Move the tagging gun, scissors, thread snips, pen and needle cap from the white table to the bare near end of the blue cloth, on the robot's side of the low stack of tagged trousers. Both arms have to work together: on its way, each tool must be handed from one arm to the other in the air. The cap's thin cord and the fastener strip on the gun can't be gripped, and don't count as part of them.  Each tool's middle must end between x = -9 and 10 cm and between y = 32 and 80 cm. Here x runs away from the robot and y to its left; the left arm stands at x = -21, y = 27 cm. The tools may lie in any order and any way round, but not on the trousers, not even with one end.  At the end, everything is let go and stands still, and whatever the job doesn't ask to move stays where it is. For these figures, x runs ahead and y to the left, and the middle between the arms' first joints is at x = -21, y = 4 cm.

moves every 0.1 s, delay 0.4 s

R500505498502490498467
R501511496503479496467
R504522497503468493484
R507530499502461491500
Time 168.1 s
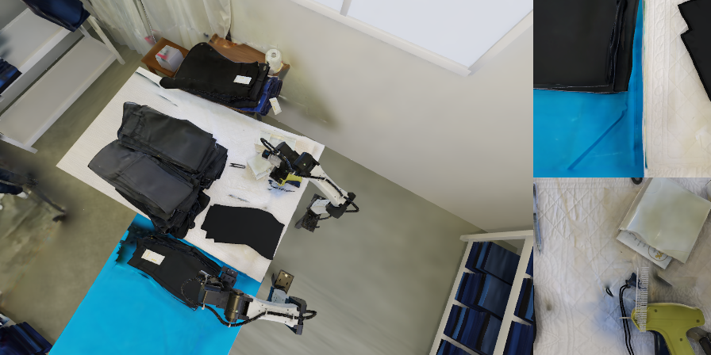C573 R511768343459589519546502589094 L451767222461589523547498588094

R509539502501455488500
R510544502500452486500
R512547502500450486500
R513547502501449486500
R513547503503448486500
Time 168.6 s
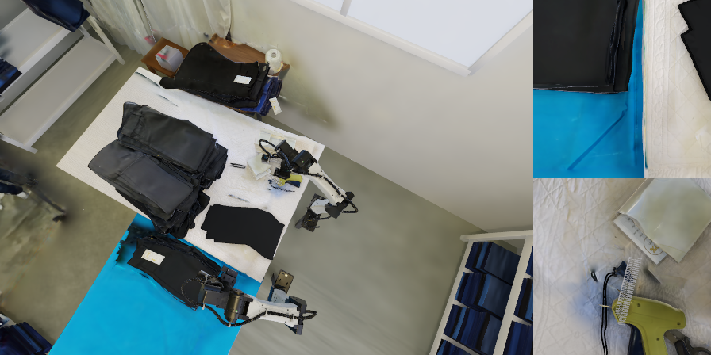C573 R514775345463592513521495598062 L451767222461589523547498588094

R511546506505448487500
R512547509508450487500
R512546510509452487500
R513542505508458489500
R512537502506464490500
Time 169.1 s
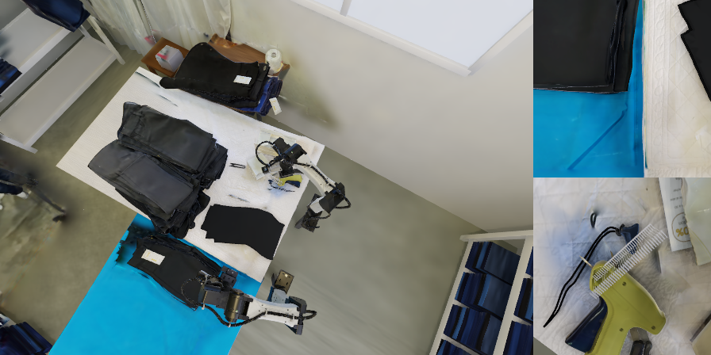C573 R519794348481598497464496593062 L451767222461589523547498588094

R510528498503472492500
R508521496502479494500
R506512496500487496500
R505507495499492497500
R503503495498495498500
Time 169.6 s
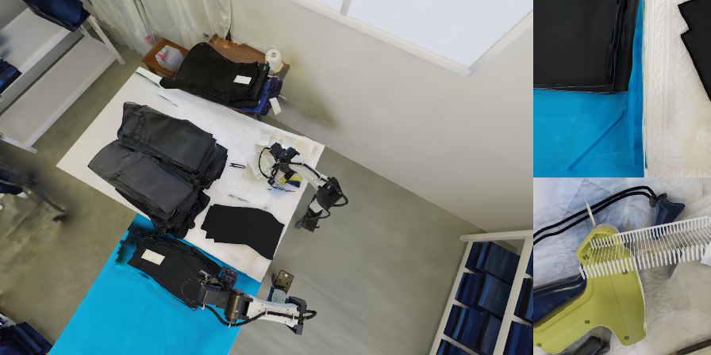C573 R524811351496600500423497564062 L451767222461589523547498588094

R504502494498496498500
R504502493497497497500
R505502492497498497500
R505502492497498497500
R505502493497499497500
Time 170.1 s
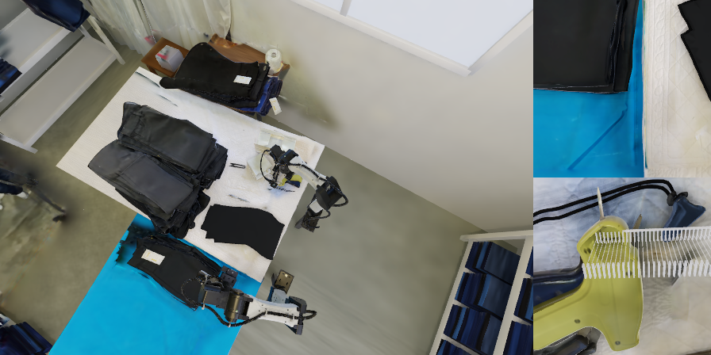C573 R524814352498600503416497554062 L451767222461589523547498588094

R505502493497499497500
R504501494498500498500
R504501496
R503501498
hold
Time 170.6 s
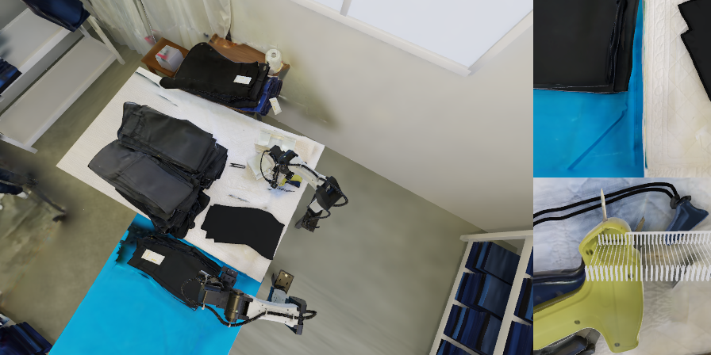C573 R524815351499600502415498552062 L451767222461589523547498588094

hold
hold
R496507505506501500500
R491514510513502499500
R485527505518500498500
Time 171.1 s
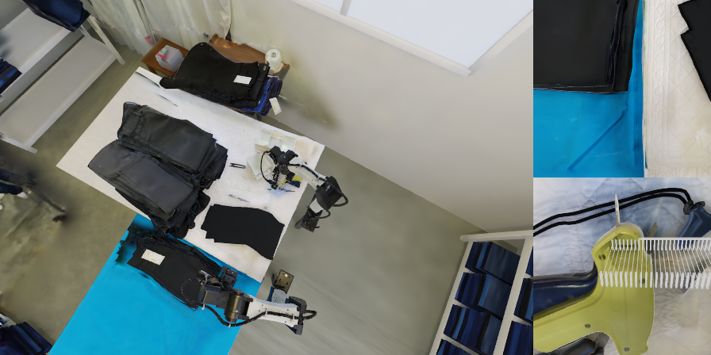C573 R525815350501600500414500552062 L451767222461589523547498588094

R479534502522498499500
R481537497519497500500
R482536496515497502500
R484527504511500505500
R485522509508502506500
R487517511506503505500
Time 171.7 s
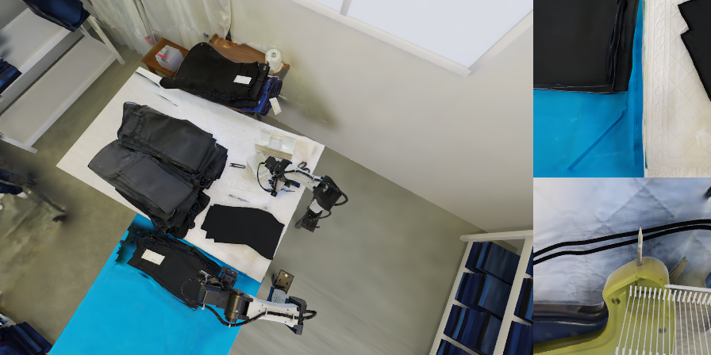C573 R525827344510599509411505545062 L451767222461589523547498588094

R490515509505503504500
R491510507504503504500
R491505507504503504500
R491502507504503504500
R491501507503503504500
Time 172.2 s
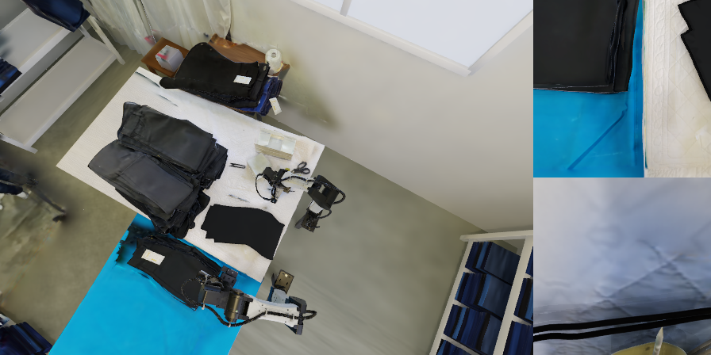C573 R525838341512598516409505542062 L451767222461589523547498588094

R492501506503502503500
R492501506503502503500
R493500505503502503500 L501502503500500502500
R494500504502501503500 L503503506499500504500
R495500502501501502460 L505504510500500506500
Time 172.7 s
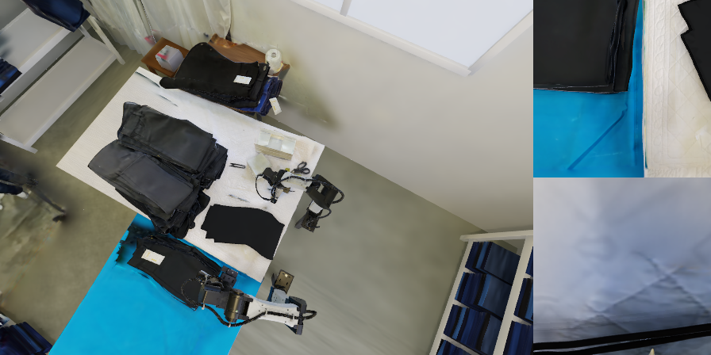C573 R524839342512598517409504542062 L451767222461589523547498588094

R497500501500500501460 L507500512502499509500
R499500500500500500460 L511501515504498511500
R499500499499500500460 L514504519506498511500
R500500499499500500460 L519508524507499511500
R500500499499500500460 L520510526507499511500
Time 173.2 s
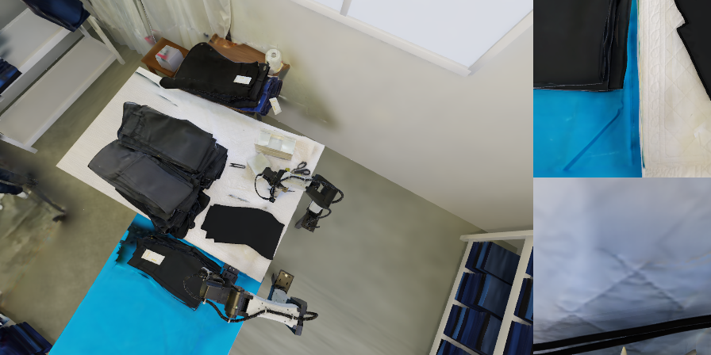C573 R523840343509598519410500544042 L453771225462590523549499587094

L522512528508500512500
L522512528508499512500
R507491495498500497490 L520511527509499511500
R514481490496500493490 L518508527510498511500
R515462487496508493490 L516508527511497511500
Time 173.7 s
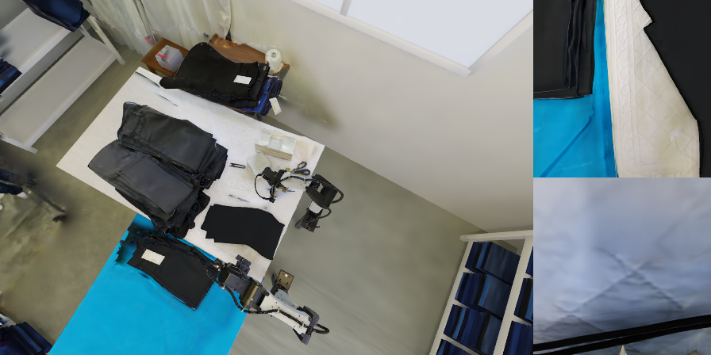C573 R523840343510598519410500544041 L463778234457585529555500584094

R512444485498516495490 L516508528511497510500
R487439476502525501490 L516507529512497510500
R468442464504531505490 L516506530513497510500
R459460447502534503490 L519507532514498510500
R461477439499537499490 L521507533515498509500
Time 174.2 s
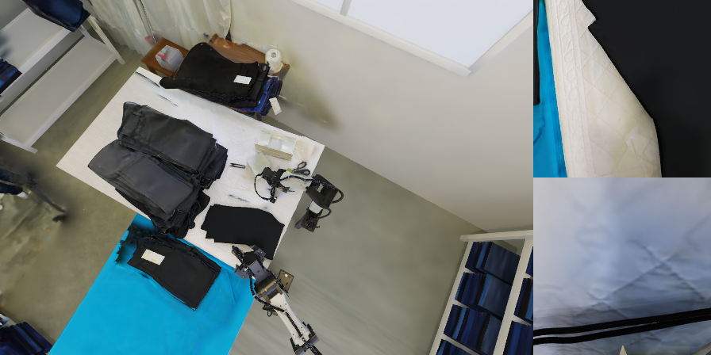C573 R524836342515598516412506547041 L477788246453580537563500578094

R465491436496540495490 L522508534515499508500
R466492436496541494490 L522510534514500507500
R463489437498540496490 L520512531512500507500
R462487438498538496490 L519511529510500506500
R466488445498533497490 L515507523509499505500
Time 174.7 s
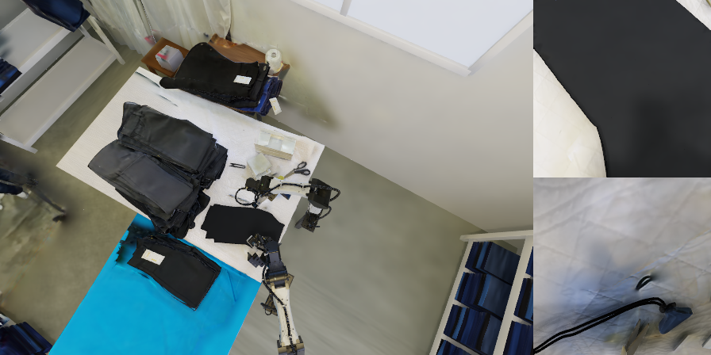C573 R504820326512598517428497570041 L490797258451573548570500571094

R471489453498527497490 L512504519508499504500
R482490467498520496490 L508504514506498504500
R489491476498514497490 L506505510504499504500
R501492487498509496490 L502502507504498503500
R508493493498506495490 L498498503504497502500
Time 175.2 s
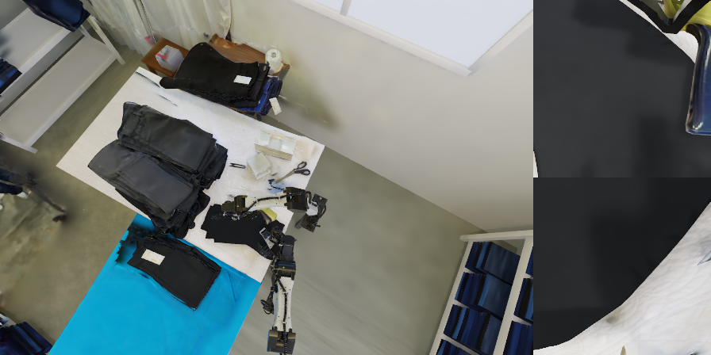C573 R482820302516598510459497591041 L501805268452567556576500565094

R510493496498504495490 L496496502504497502500
R509493496497502496490 L496496502503497502500
R508493496497501496490 L497496501502497502500
R508493497497501497490 L497497500502498502500
R506494498498501497490 L497497501502498502500
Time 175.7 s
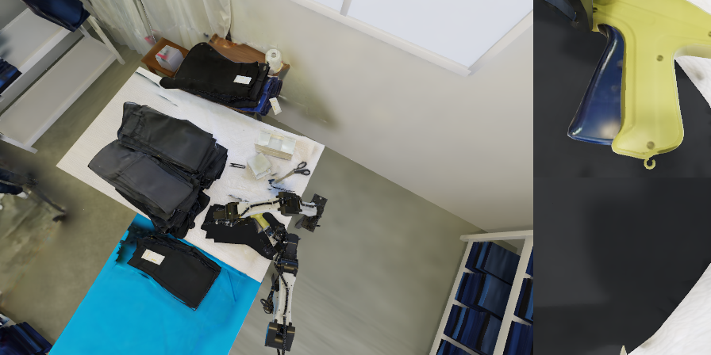C573 R475819295516598508472497596041 L504808271451565558577500564094

R505496499 L498498501
R503497499
hold
hold
hold
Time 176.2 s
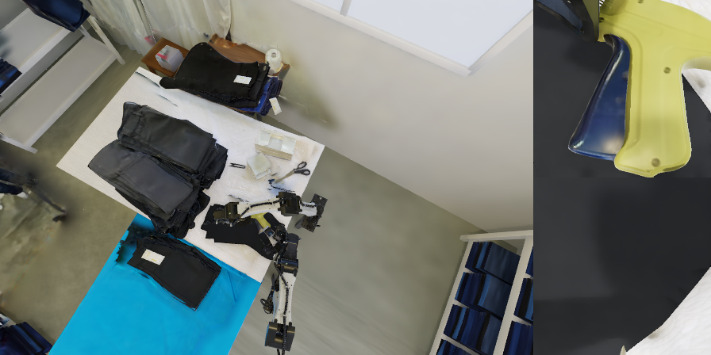C573 R477818294519598506473499596041 L503807272449563558576500566094

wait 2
L498502512503502499500
L496503524506504498500
L489513529505503499500
L484519531503502499500
L484523523500501499500
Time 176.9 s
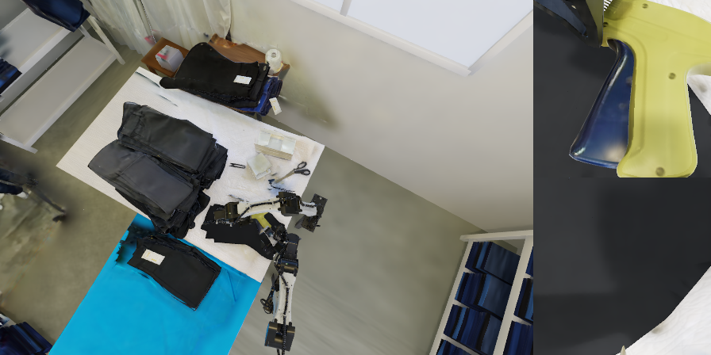C573 R477817294520598505473500596041 L503807272449562559575500566094

L485522517498501499500
L492511511
L496503508501503498500
L500498506501503498500
L500499504501503498500
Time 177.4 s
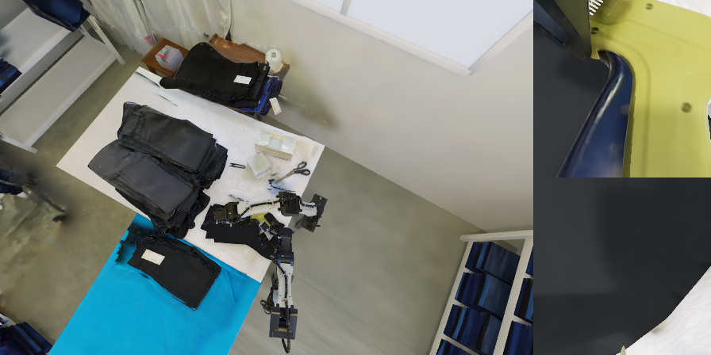C573 R477817294520598505473500596041 L497816279447563557573500568094

L500499503
L500499503
L501499504500501499460
L503499505500500499460
L504498506500500500460
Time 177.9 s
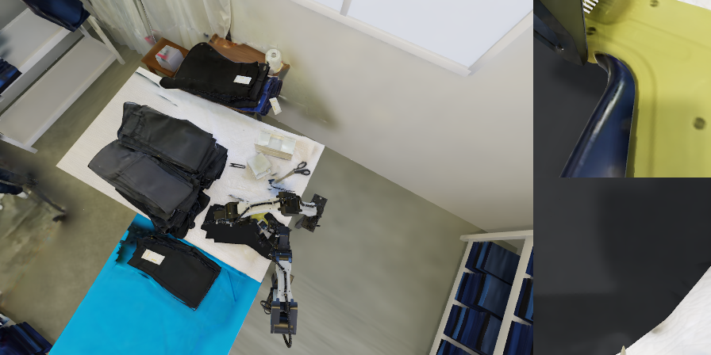C573 R477817294520598505473500596041 L496818281447563557574500568094

R503500504 L503497506500499502460
R503500503 L503497505500499502460
R503500502 L502496505500499502460
R503500501 L502496503
R503500502 L502496503
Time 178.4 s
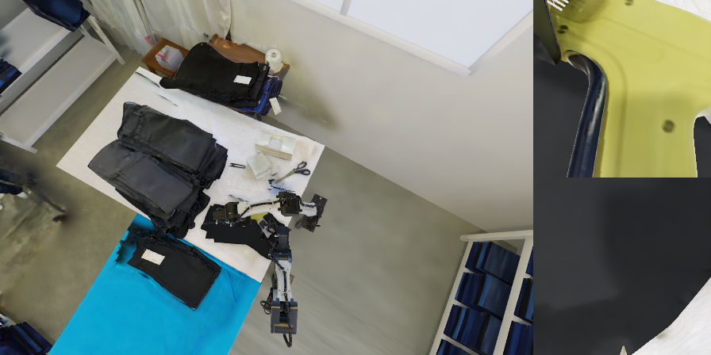C573 R476818293518598504475501597041 L497819282450564559575498566058

R503500502 L502496503
R503500501 L502496503
R502500500 L501496503
R502500500 L500496502
L500496501
L499497501
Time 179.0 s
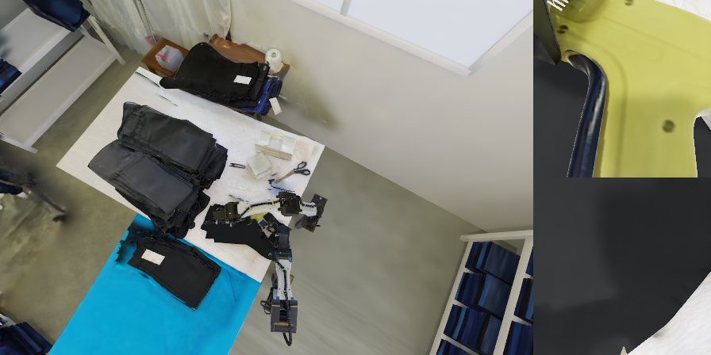C573 R477818293519598505474500597041 L497819282450563559575498566058

L498497500
L498497501
L498497500
L498497501
L498497501
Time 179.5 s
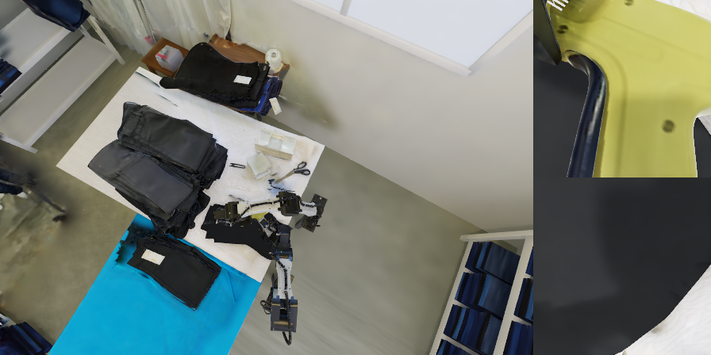C573 R477817294520598505474500596040 L498818283450564558575499566058

L498497501
L498497501
L498498501
L499498501
R499500500500500501532 L499498501
R499500500500500501532 L499498501
R499500500500500501527 L499498501
R498499499
R497499499 L503502500501500497490
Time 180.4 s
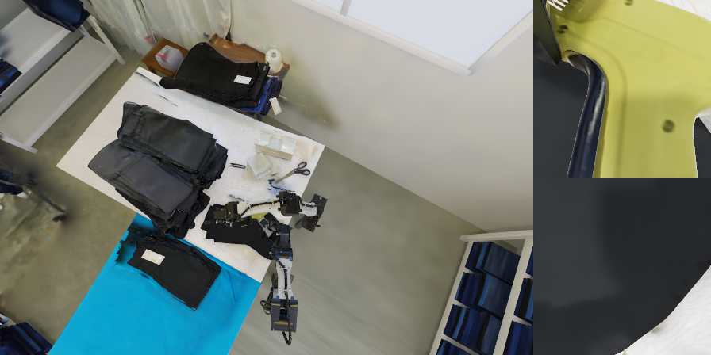C573 R477817294520598505473500596042 L498818283449564558575499566058

R497499499 L503502500501500497490
R496483498498499506500 L502502500501500497490
R495468497496499510500 L502502500501500497490
R499458511495493516467 L503502500
R503450525495487521467 L503502500
R525465546496485517483 L496504490499498498490
R544485563499484509500 L488510476496495498490
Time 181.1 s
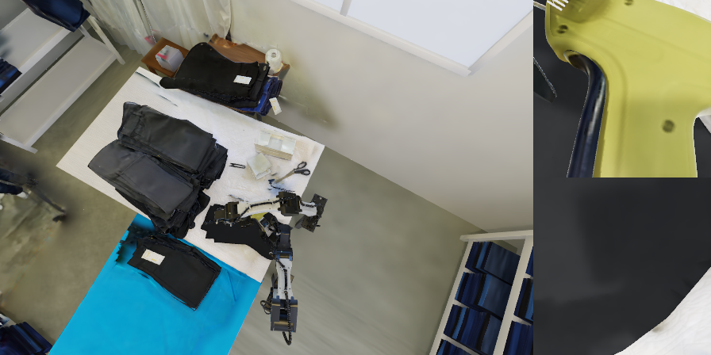C573 R478817294520598505473500596070 L497817283447563558575502566058

R556500573501483503500 L473516452491490499490
R551508571502481503500 L462514440492487499490
R547510569503479504500 L454511430493485499490
R546508570504479505500 L451512426493485499490
R546507571505480506500 L453513424493486499490
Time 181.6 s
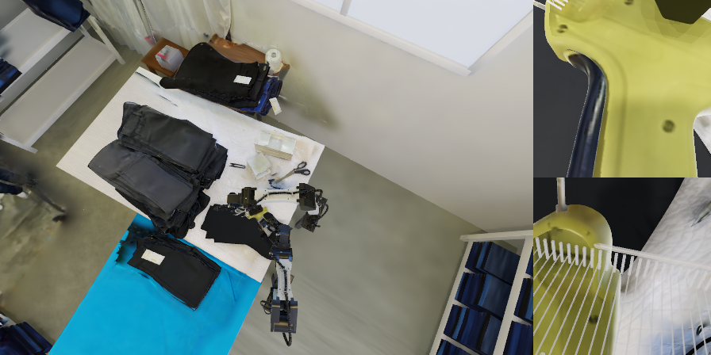C573 R491808308509600501464502593039 L496817282448562559574498568058

R547507573505480505500 L456514425493488499490
R544507567505484504500 L460513428493489499490
R541506560505488503500 L462512432494490499490
R530504545505491503500 L466511437495492500490
R522502534505494503500 L469510440496493500490
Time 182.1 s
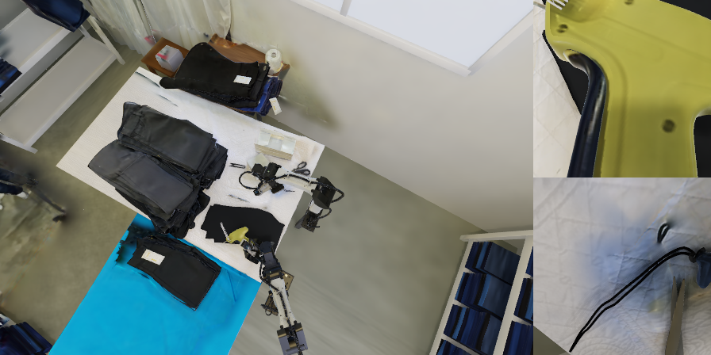C573 R516813335511599500452505588039 L474816255435563543552496585058

R509499522505495503500 L471507441496494501490
R501498514505495503500 L468502442498494504490
R498497509504496502500 L466501435498492505490
R498497508504498502500 L465501430498490505490
R498497507504499502500 L467503425497488504490
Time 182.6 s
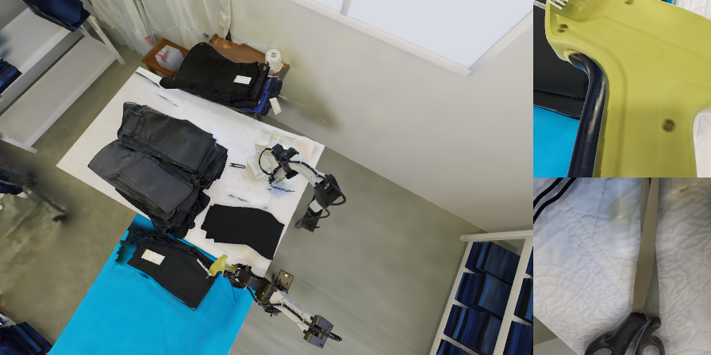C573 R533817354511599501448505585039 L456818223426564519523498597058

R498497507504500502500 L466496423497488506490
R499497506503500502500 L465488420497487508490
R499497504 L463482415496486510490
R500497503 L466484413495485509490
R499498501 L470490413496484506490
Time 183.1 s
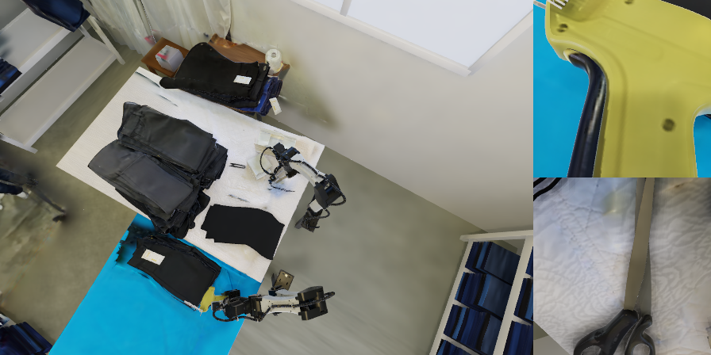C573 R533817355510599503444503583039 L447825189428570494491499600058

L470490412495484507490
L469489410494484507490
L471499419493486508490
L474509428493488508490
L483525451495492506490
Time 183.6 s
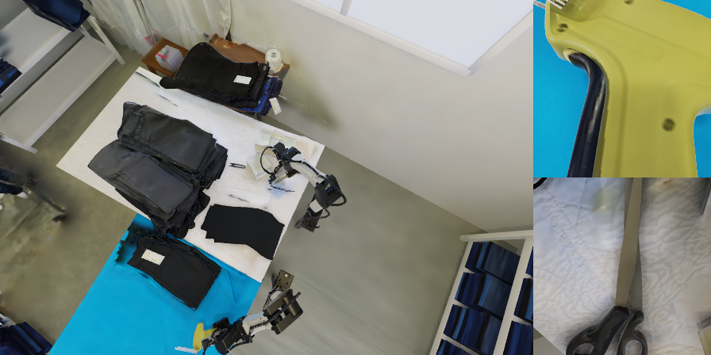C573 R533816356509599505444501583039 L438827153434570474462499593058

L489534467496495505490
L494533483497497503490
L497531490498499502490
L498516493498499502490
L499506494498500502490
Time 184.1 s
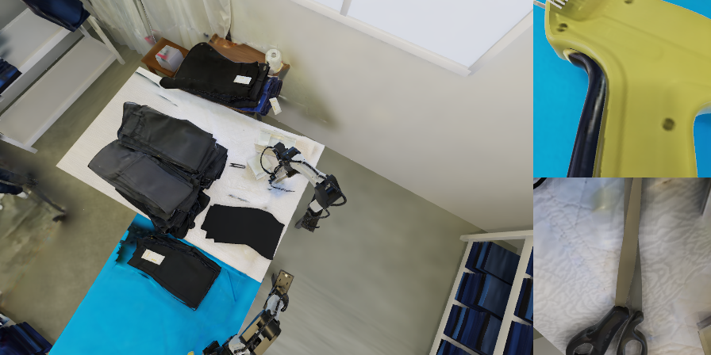C573 R533816356509599505444501583039 L430835127438568461447500585058

L499500494497500503490
L499499495497500503490
L500500495498499502490
L501502496
L502503497
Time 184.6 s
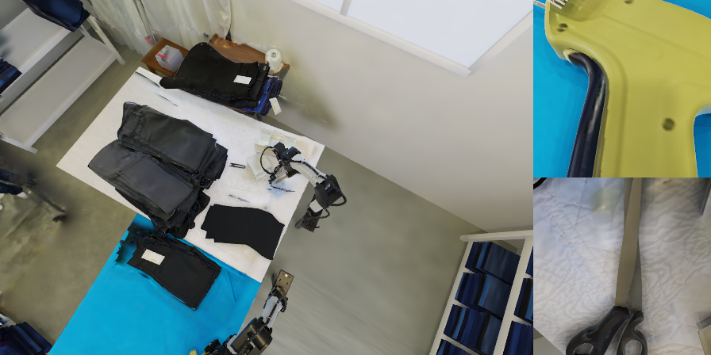C573 R533816356509599505444501583039 L429845126439569461446499584058

L503504499
L502503500
L502503501
L502503502
L502503502
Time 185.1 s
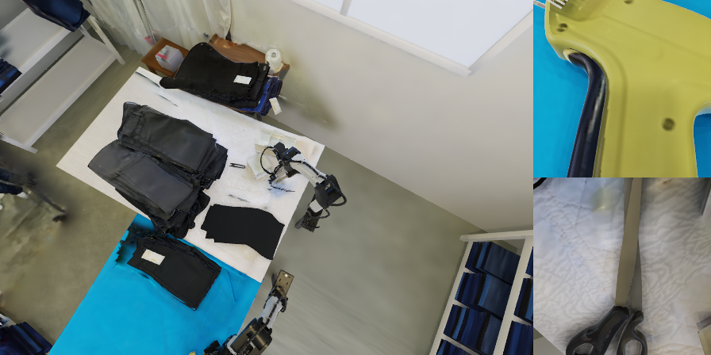C573 R533816356509599505444501583039 L429844124437567460446500584058

L501502502
hold
hold
hold
hold
